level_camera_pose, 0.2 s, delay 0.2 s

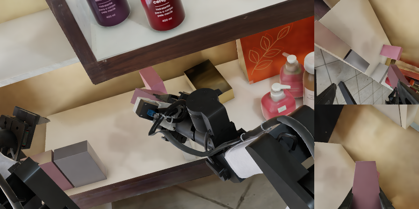R -191 663 602, -71 9 70, 53 -59 61, 29. L -438 636 534, 22 78 59, 46 -61 64, 91. Camera 850, -20 73 66, 96 27 0
R452666401429509570553441561029 L391659383522578559546439564091

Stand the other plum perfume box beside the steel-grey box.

R435671395403519518509460591000 L390659383522578559546439564092
